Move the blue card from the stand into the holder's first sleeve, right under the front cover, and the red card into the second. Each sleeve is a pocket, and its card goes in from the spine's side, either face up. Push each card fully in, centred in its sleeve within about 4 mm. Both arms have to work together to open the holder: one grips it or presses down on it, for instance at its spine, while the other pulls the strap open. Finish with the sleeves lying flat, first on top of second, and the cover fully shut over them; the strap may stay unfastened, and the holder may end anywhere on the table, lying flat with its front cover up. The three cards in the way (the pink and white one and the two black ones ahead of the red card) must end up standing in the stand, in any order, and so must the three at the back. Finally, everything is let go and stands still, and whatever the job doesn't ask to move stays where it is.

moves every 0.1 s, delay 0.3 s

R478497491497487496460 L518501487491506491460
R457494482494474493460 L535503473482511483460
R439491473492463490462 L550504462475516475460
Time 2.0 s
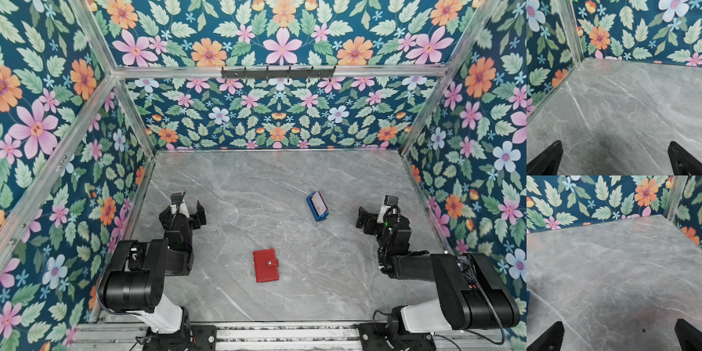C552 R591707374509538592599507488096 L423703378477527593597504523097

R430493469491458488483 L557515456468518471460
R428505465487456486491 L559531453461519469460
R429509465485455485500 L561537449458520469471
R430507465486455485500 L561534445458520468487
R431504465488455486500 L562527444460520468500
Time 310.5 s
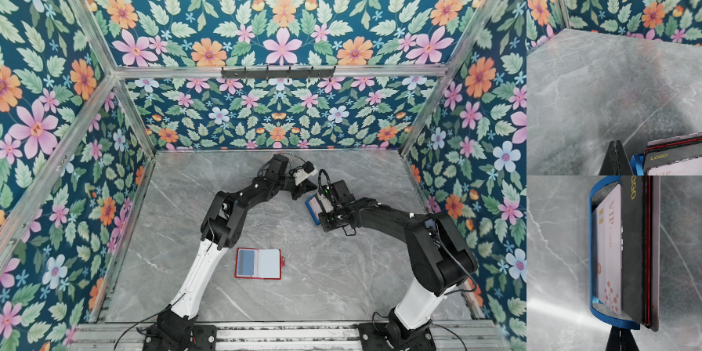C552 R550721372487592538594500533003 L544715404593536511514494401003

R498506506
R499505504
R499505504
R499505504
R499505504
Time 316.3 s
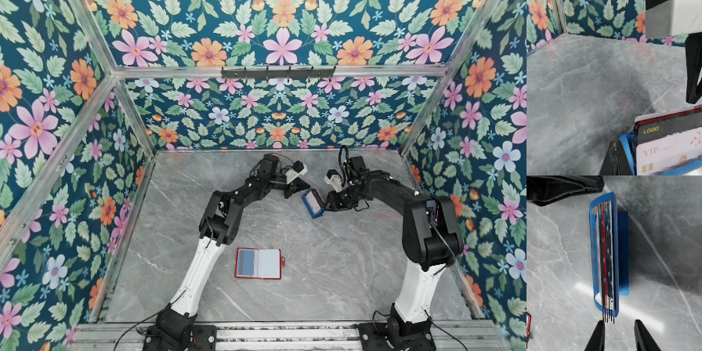C552 R552716381457589515588537531027 L538718407596527504507493400003

R498503490493499501500 L499510497
R498504489493499501500 L500508498
R498504488493499501500 L500507499
R499504486493499501500 L500504501
R499504486493499501500 L500503501
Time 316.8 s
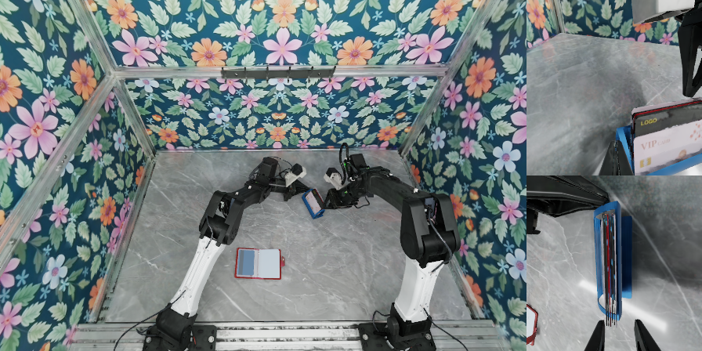C552 R551715383456589513587538532027 L538721406596526504506492401003

R499504486493499501500 L500504501
R498504487494499501500 L500504501
R499504489495499501500 L500504500
R499503492496500501500 L500505500
R499502494 L500506500
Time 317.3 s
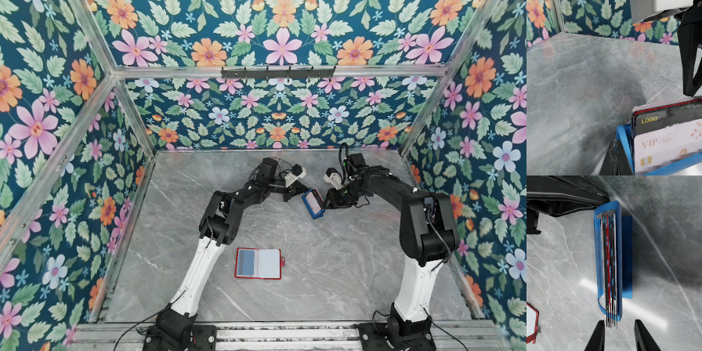C552 R551715381456589511587539531027 L538720406597526504506492401003

R500502496 L499506499
R500502498 L499506499
R500502499 L500503500
R500502499
hold
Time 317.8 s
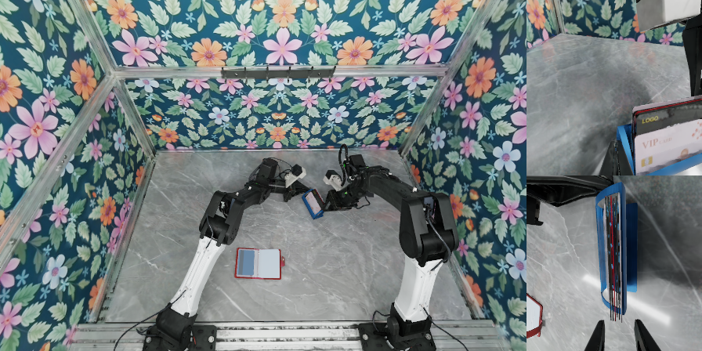C552 R551715380455589508586541530027 L538721406597525504506492400003

hold
R501502499
hold
hold
hold
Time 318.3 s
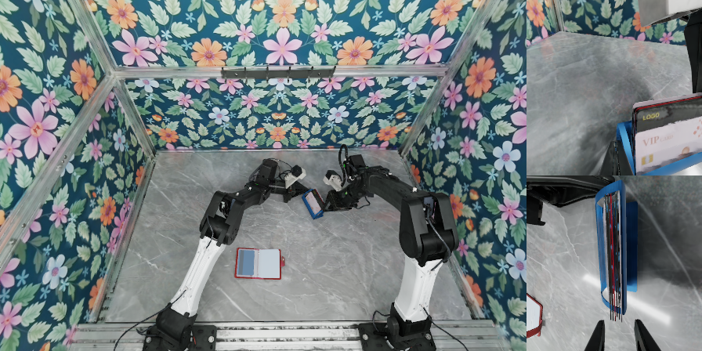C552 R551716379455589508586541530027 L538722406597526504506492401003

hold
R500501501
R500502501
R500502501
hold
hold
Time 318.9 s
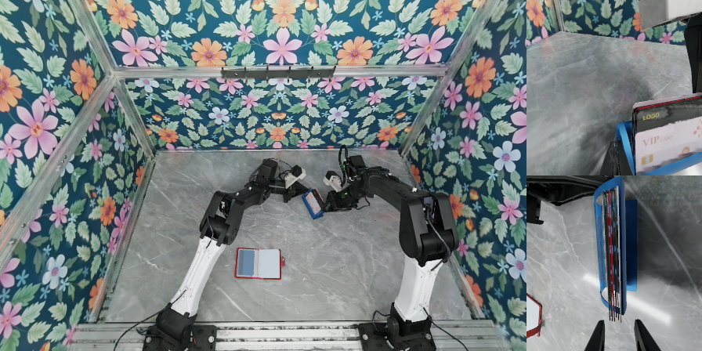C552 R551716379455589508586541530027 L538722406597526504506492401003

hold
hold
hold
hold
hold
